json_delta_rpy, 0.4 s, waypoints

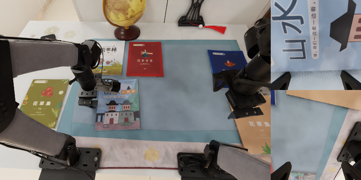R 163 -255 142, 0 1 -100, -98 -21 0, 92. L 236 192 13, -1 2 -100, -100 -5 1, 92. Camera -45 -5 545, 51 5 -86, 5 -100 -2

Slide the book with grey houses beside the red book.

{"right": {"position": {"x": 0.1, "y": 0.1, "z": -0.2}, "rotation": {"roll": 0.0, "pitch": -0.1, "yaw": 0.1}}, "left": {"position": {"x": 7.4, "y": -30.0, "z": 3.0}, "rotation": {"roll": -0.6, "pitch": -0.3, "yaw": 0.4}}}
